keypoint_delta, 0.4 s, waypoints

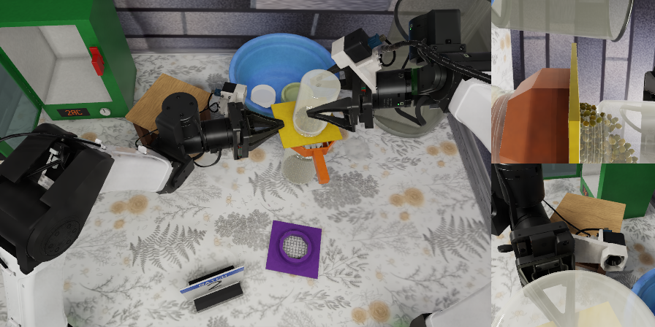R 126 448 381, -92 36 17, 17 -3 98, 63. L 68 534 383, 98 0 19, 0 -100 2, 4. Camera 709, 1 87 49, 100 -2 0

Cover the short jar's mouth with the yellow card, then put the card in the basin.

R500501500502497521494499475 L495498510487502546487493546
